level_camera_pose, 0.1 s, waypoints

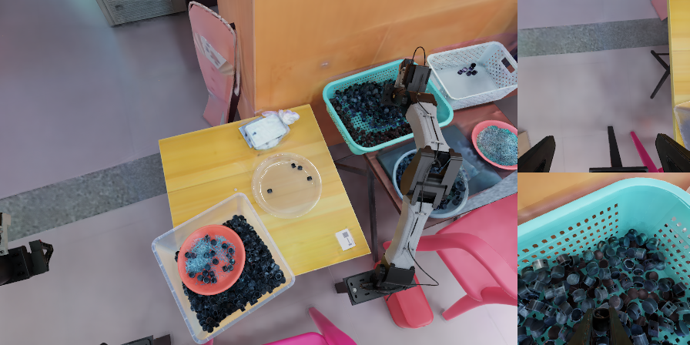R 471 881 672, 13 72 68, 98 -1 -17, 15. L -515 693 92, -12 89 43, 97 0 25, 92. Camera 966, 0 92 39, 100 0 0
R618720418513572568598499483015 L371673273488589543597500525092

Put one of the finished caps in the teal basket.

R618725419511573568599500485000
